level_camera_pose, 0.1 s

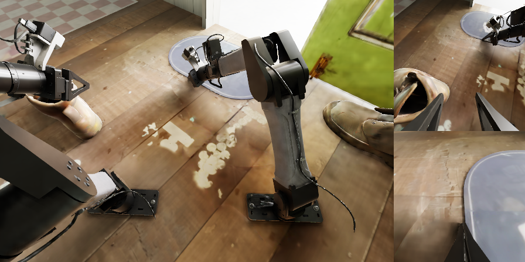R -45 533 604, -61 63 49, 66 6 75, 0. L -323 308 339, 23 71 66, 95 -1 -32, 58. Camera 546, -2 85 52, 100 3 0
R489633401439563549566506575000 L419577335523571566595499468058

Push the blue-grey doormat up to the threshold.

R499636407449568553573501569000
